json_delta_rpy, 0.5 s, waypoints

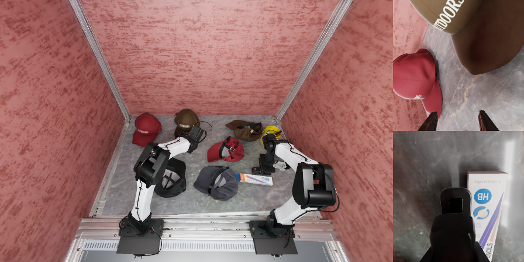R 281 -320 69, 0 -4 -100, -99 11 -1, 30. L 470 155 92, 66 43 -61, -36 -54 -76, 40. Camera -117 60 890, 63 -1 -77, 1 -100 1

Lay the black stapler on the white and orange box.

{"right": {"position": {"x": -22.6, "y": 25.2, "z": 9.8}, "rotation": {"roll": 0.3, "pitch": -0.1, "yaw": 0.2}, "grip": 0.00}, "left": {"position": {"x": 0.1, "y": 0.0, "z": 0.1}}}
